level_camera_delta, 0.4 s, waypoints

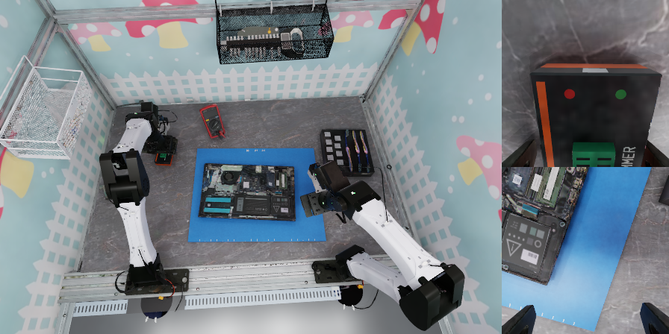R 217 823 311, -10 94 32, 95 0 32, 90. L -347 934 563, 1 99 12, 100 -1 -6, 84. Camera 948, 0 88 47, 100 0 0

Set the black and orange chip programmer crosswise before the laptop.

R500500500500500500501 L501502500500500500459
